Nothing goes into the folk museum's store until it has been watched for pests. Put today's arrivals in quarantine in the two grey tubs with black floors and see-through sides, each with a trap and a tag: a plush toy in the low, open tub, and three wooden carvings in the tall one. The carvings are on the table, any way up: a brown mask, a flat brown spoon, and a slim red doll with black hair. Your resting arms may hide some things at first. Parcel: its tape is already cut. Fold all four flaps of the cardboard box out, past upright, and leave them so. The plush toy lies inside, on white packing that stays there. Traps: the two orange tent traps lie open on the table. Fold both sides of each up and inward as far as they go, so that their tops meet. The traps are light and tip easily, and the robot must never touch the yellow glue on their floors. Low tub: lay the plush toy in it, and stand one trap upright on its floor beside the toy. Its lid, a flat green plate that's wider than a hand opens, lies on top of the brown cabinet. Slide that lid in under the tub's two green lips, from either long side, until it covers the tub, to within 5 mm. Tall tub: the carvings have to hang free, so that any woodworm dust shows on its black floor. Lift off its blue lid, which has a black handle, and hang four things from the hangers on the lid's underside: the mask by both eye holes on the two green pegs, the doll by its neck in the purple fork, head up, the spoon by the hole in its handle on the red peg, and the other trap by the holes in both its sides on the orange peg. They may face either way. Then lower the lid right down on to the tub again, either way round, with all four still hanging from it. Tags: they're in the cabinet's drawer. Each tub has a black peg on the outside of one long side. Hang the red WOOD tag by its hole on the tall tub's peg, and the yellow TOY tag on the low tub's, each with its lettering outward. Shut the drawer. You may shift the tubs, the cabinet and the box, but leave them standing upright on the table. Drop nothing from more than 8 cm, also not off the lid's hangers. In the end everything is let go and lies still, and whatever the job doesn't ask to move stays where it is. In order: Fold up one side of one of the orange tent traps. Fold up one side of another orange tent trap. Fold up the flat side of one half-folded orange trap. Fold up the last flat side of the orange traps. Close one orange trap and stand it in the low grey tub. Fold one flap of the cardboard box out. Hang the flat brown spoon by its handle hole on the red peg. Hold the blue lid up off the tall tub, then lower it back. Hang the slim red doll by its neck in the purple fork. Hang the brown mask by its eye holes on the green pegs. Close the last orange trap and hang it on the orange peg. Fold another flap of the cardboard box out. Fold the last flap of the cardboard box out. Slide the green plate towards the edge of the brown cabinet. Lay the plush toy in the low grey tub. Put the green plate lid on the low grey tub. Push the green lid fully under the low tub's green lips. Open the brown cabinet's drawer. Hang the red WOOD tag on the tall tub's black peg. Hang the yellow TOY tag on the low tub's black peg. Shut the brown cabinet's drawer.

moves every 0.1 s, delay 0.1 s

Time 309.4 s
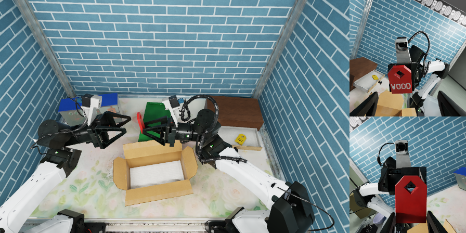C549 R478619341401489500495548587039 L469614340597482514505456410080

R505494492503499503490
R504494493503499503490
R502496496
R501498498
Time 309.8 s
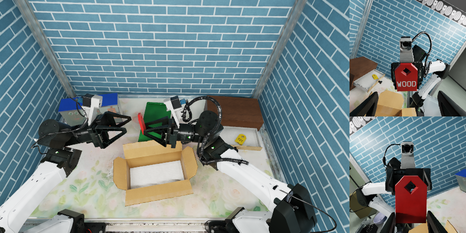C549 R480618339401487499493546589039 L469614341597483514505455411080

R500501500
hold
hold
hold
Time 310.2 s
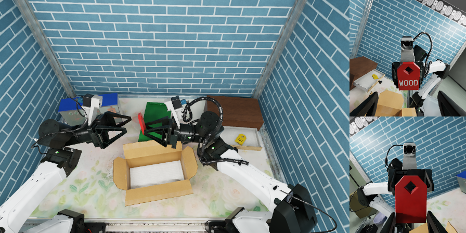C549 R480618339401486499492545589039 L469614341597483514505455411080

hold
L508497503
L515495505500499501500
L516493506
L514490506501497500500
L512490506502496499500
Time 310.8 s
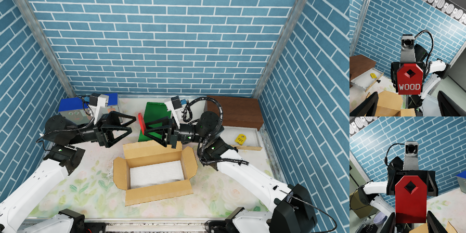C549 R480618339401486499492545589039 L474614342598485513505454411080

L512491505501497499500
L508492504502497499500
L506491504502497499500
L507490502503498499500
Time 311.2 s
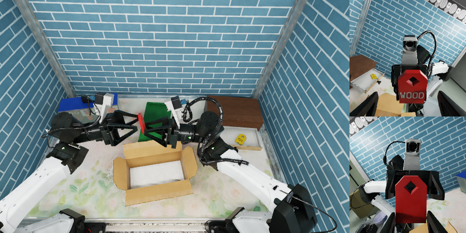C549 R480618339401486499492545589039 L477614343598485515506453412080

L509488501503499499500
L509488501503499498500
L507489501502498498500
L504490501503498498500
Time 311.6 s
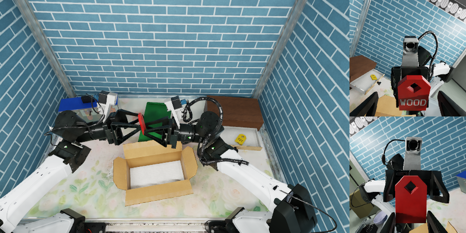C549 R480618339401486499492545589039 L480614343598485515506453412080

L502489500503498499500
L500489500503499499500
L500489499503499498500
L500490499503499498500
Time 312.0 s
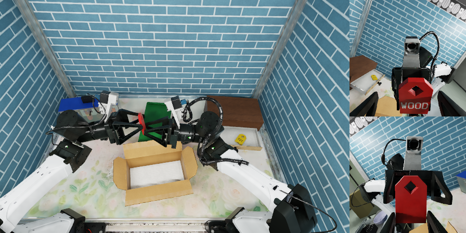C549 R480618339401486499492545589039 L480614344598486516507453412080

L500490499503499498500
L500491499503500498500
L500492498
L500495499
